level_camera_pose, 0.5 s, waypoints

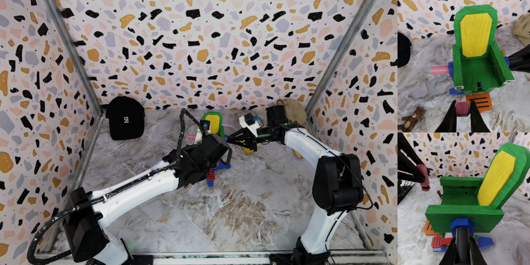R 145 651 528, -96 26 2, 2 -1 100, 13. L 29 613 454, 9 58 81, 99 1 -11, 15. Camera 867, 2 76 65, 100 -3 0
R536663382404526502502499600013 L507653363509558581599501489015

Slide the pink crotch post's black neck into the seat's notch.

R536663382403526502502500600000 L513657364506554584600499493000
